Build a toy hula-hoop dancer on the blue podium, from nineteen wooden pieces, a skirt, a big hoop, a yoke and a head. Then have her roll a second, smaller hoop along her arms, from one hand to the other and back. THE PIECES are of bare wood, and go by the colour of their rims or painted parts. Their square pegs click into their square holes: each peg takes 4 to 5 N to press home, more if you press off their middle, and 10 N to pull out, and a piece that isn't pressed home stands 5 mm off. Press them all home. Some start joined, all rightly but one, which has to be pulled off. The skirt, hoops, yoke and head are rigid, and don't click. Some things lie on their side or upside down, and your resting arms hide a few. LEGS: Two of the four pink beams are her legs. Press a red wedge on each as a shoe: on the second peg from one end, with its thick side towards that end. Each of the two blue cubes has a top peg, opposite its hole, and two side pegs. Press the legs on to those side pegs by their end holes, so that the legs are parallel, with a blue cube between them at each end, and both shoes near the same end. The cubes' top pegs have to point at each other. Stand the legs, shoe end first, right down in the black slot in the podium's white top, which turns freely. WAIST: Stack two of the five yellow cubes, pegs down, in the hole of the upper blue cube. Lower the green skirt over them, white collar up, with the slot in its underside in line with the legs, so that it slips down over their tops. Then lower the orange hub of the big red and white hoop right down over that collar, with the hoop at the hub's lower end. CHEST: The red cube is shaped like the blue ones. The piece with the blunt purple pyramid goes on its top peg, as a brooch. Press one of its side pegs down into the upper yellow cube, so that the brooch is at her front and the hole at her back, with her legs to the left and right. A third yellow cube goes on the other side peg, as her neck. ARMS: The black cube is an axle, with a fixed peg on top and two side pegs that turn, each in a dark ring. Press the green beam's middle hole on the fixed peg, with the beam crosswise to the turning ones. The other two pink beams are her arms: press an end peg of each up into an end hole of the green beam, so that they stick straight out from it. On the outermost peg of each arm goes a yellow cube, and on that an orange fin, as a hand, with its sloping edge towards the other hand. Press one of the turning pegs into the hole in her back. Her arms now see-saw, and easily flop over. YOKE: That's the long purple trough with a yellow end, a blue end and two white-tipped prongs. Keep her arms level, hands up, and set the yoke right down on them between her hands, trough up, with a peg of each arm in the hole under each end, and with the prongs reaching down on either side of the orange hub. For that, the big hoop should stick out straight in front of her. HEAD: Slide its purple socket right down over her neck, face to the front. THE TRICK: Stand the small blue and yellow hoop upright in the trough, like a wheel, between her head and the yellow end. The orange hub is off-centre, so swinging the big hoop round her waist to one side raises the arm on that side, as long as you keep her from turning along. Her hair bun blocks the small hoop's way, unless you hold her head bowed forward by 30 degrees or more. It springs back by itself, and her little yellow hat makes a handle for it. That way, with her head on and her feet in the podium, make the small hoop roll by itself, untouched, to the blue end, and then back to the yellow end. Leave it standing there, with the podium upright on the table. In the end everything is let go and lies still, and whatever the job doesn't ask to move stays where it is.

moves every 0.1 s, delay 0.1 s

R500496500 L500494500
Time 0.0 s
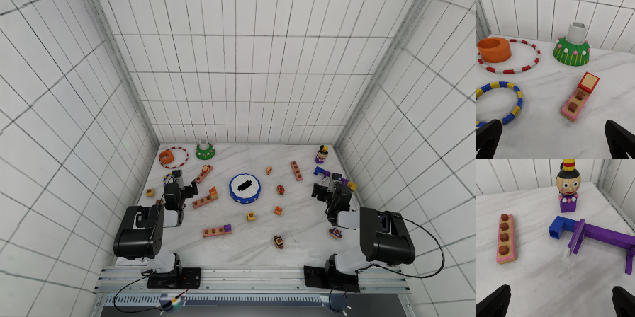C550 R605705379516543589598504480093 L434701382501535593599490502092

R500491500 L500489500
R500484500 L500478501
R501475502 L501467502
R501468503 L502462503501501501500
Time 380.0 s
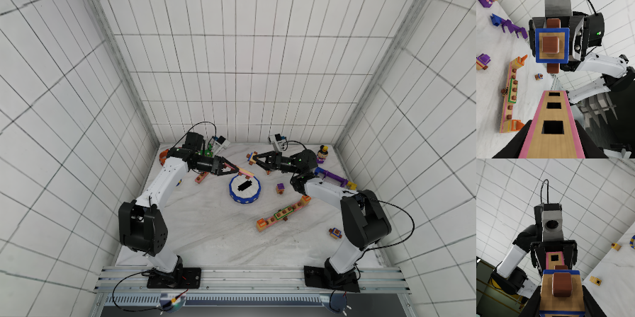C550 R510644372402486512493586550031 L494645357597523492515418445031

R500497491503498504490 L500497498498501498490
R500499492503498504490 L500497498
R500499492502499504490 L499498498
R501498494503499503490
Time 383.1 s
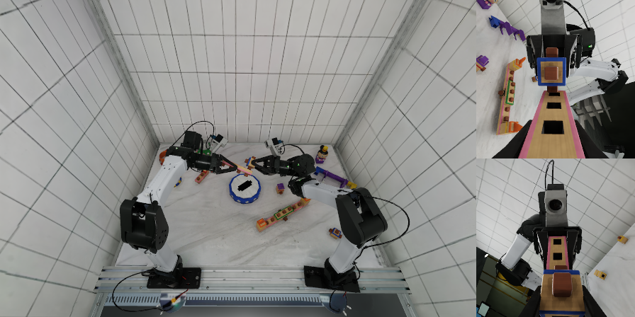C550 R508647368401485506490587549031 L493645359598519492513415448031

R501496500 L503499500
R501496500 L503499500
R501497500 L503499499
R501497500 L503499499
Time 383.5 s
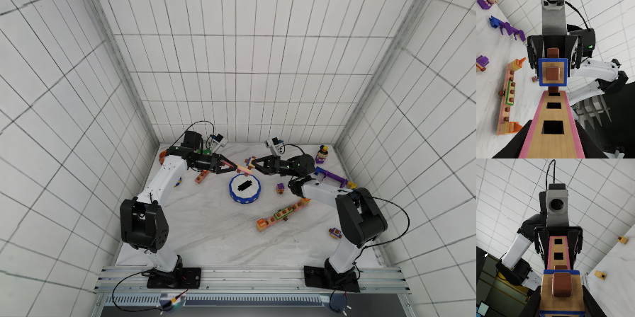C550 R508647368401484506489586549031 L493645360598519492513415448031

R501497501 L503499499
R501497501 L503499499
R501497501 L503499499
R501497501 L503499499
R501497501 L503499499
R501498501
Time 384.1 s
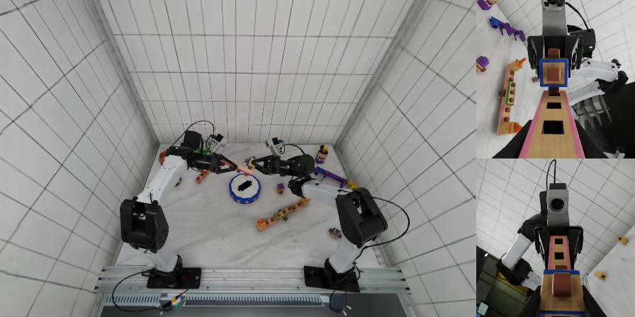C550 R508646368401484506489586550031 L493644360598519492513416448031

R500498500
hold
hold
hold
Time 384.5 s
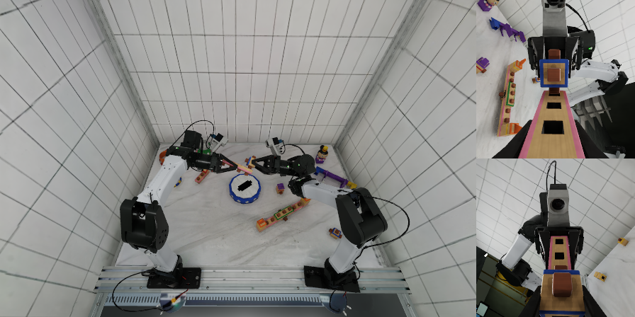C550 R509646368402484507489586550031 L493644360598519493513416447031

hold
L499501497499501500490
L498502496
L500501496
L502501498
L502501499
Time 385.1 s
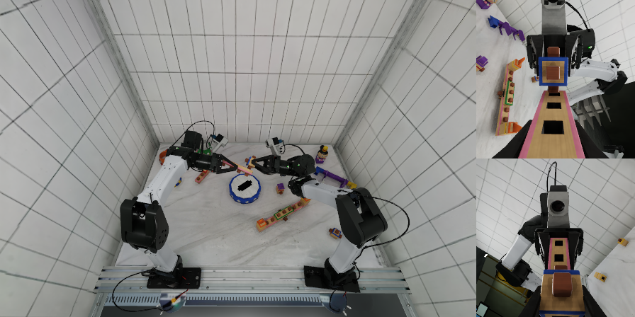C550 R508646369402484507489586550031 L493644360598519492512415448031

hold
L500502499
L499502499
L499502498
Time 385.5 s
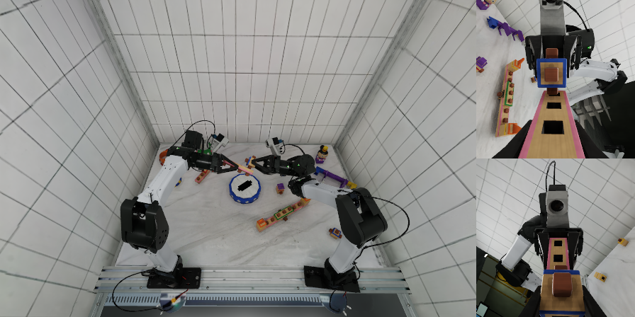C550 R508646369402484507489586550031 L494644360598519492512416448031

L499502498
L499502498
L499502498
L499502498
L499502498
L499502499
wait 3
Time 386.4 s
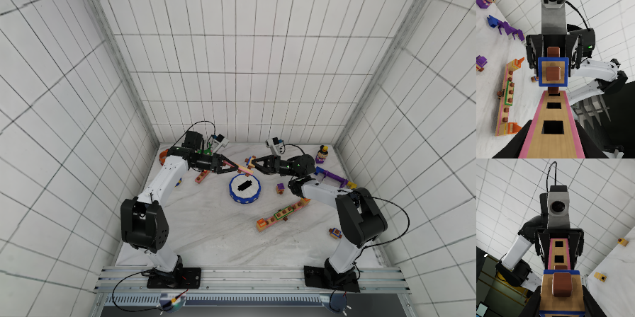C550 R508646369402484507489586550031 L494645359598519491512415448031

L498500500
L496500501499499500490
L496500501
L498499501
L498499501
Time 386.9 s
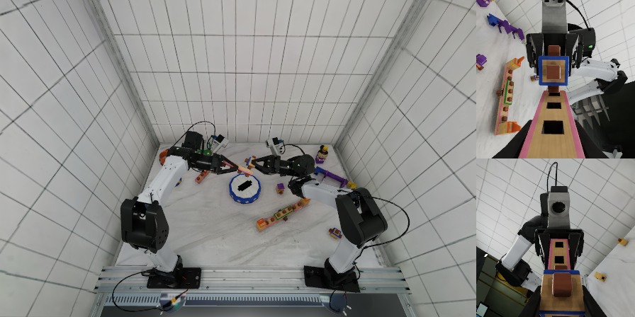C550 R508646368402484507489586550031 L494645359598519491512415449031

L498499501
L498499501
L498499501
L498499501
L498499501
L498499501
L498499501
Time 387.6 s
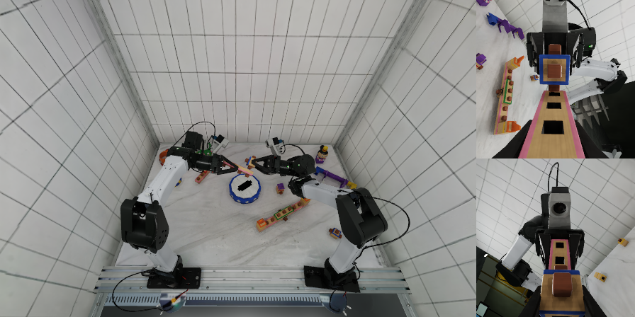C550 R508646368402483507489586550031 L494645359598519491512415449031

L498499502
L499499502
L499499502
L499499502
L499499502
L499499502
L499499502
L499499502
L499499501
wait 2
R501500501 L500498502
R502500502 L500498503
R502500502 L500497504
R502500502 L500497505502500500490
R502500502 L500496505
R502500502 L501497506
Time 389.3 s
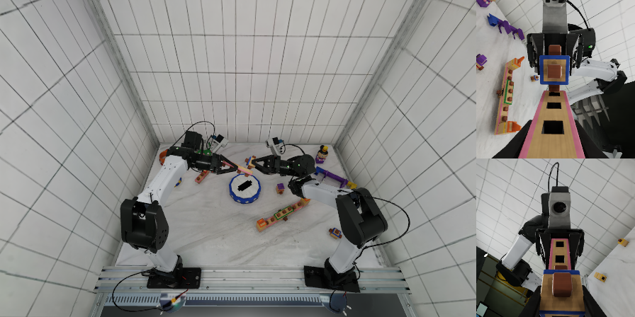C550 R508646368402483507489586550031 L493644359598519491512415449031

L501498507
L501500507
L503500506
L505500505499501501490
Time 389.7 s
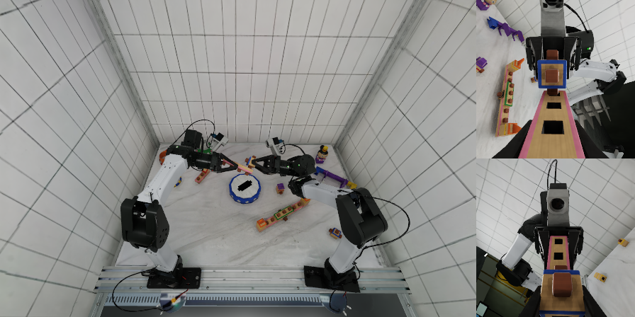C550 R509646368402483507489586550031 L493643360598519492512416448031

R497504495499497499490 L506496510501500500490
R493507488499494497490 L507493514503500500490
R490511483498491496490 L504492516506499500490
R488514478498488495490 L503491517508498500490
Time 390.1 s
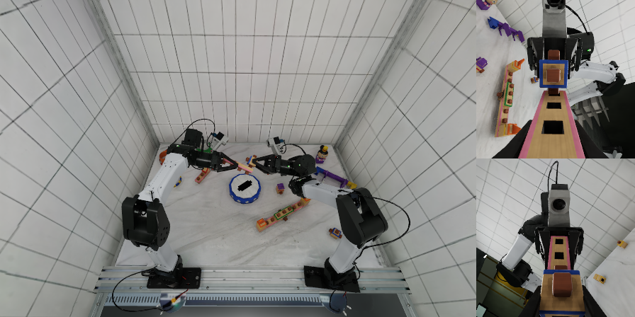C550 R509645369402483509489586551031 L494643361598519492512415449031

R488515476498487495490 L502491515508499499490
R488515476498487495490 L503492513508499499490
R488515476498487495490 L503492513509499499490
R488515476498487495490 L503492513509499500490
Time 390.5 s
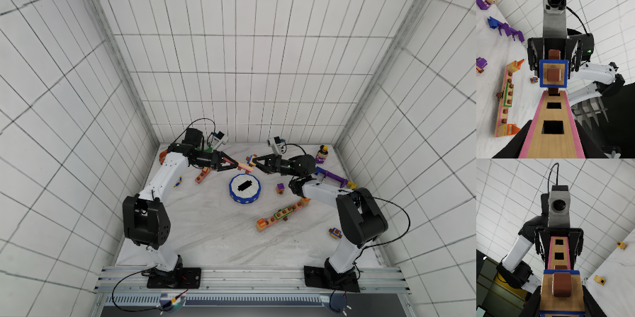C550 R509645370402482509489586550031 L494643362598519491512414450031

R488515476499487494490 L503492513509499500490
R488515476499487494490 L503492513510499500490
R491512482499490496490 L502495509508499500490
R493509487499493497490 L502497505506500500490
R495506491500495497490 L501499502505500500490
R496505494500496498490 L501501500503500500490
R497503496500497499490 L501502498
R499502498500499499490 L500503496502500500490
R499502499 L500500496
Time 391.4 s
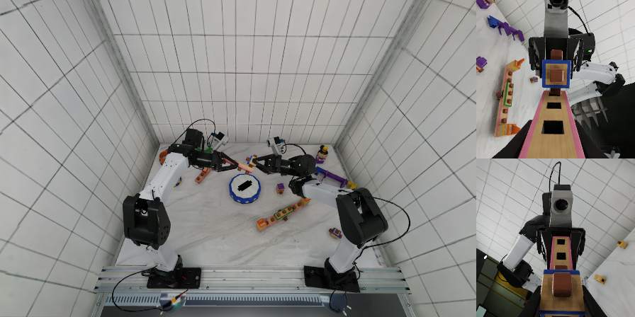C550 R509645369402483508489586550031 L494644361598518491512414450031

L500498497
R499501500 L500497497
L502496499
R499501500 L504495502
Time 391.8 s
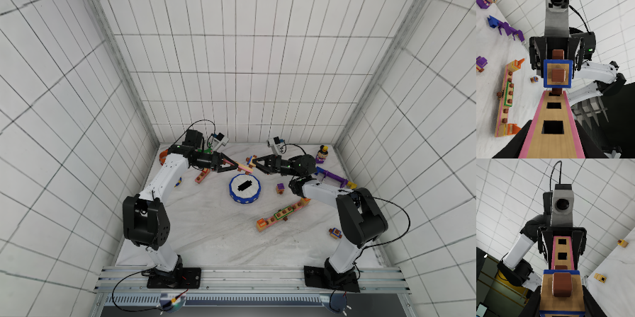C550 R509646369402483507489586550031 L494644361598518491511414450031

R498501500 L505494504501501501490
R498501500 L505495504
L504495504
R498502498 L504499503
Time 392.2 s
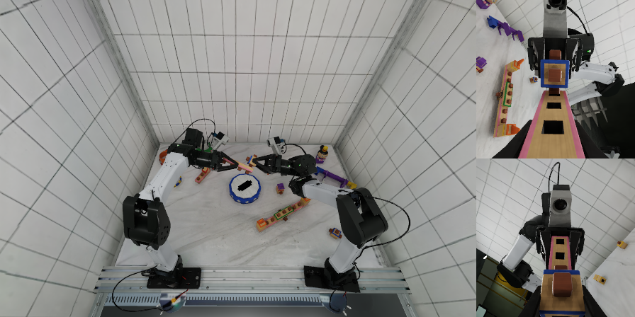C550 R510645370402482509489586550031 L494643362598518491512414450031

R498502498 L504500504
R498502498 L504500504
R498502497 L503500504
R498502497 L503500504
R498502498 L504500504
R498502498 L504500504
R498502497 L504500504
R498502498 L503500504
R498502498 L504500504
R498502497 L504500504
R498502498 L505503503
R498502498 L506505502502502502490
R498502497 L507504502502502502490
R498502498 L508502501501502502490
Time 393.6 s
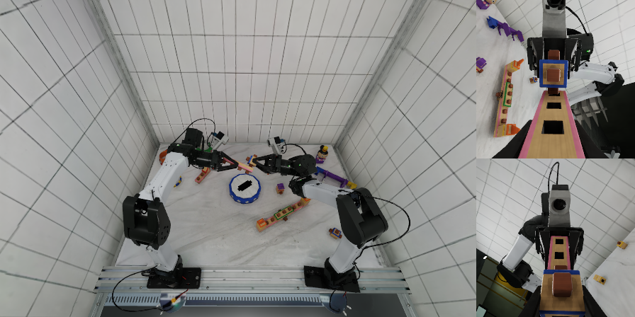C550 R510645370402483509489586550031 L494643361598518491512414450031

R498502498 L505502504
R498502498 L502503506
R498502498 L501502507
R498502498 L501501505
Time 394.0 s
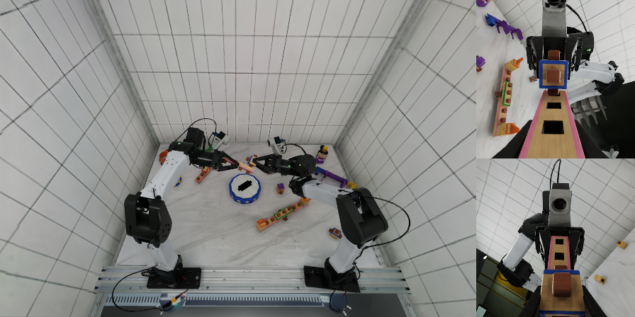C550 R510645369402483509489586550031 L494643362598519489511414450031

R498502498 L502499503
R498502498 L502498503
R498502498 L502498503
R498502498 L502499503
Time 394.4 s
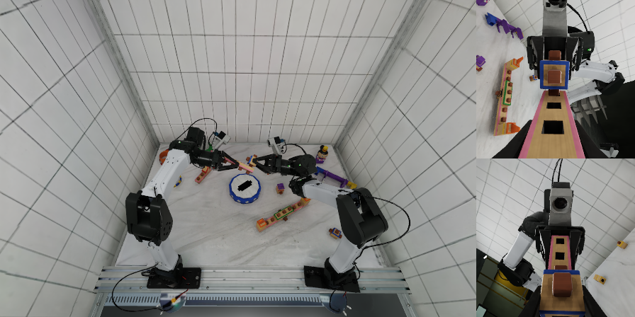C550 R510645369402483509489586550031 L495643362597519489511414450031

R498502498 L502499503
R498502498 L502499503
R498502498 L502499504
R498502499 L502499504
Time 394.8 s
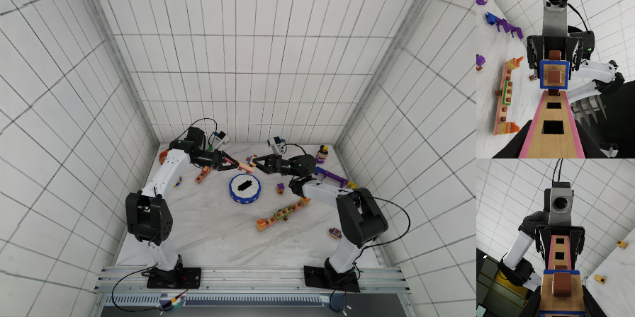C550 R510645369402483508489586551031 L494643362597520489512414451031

R498502499 L502498503
R498501499 L502498503503500500490
L502498503503500500490
L502498503503500500490
L502498503503500500490
L502498503503500500490
L502498503
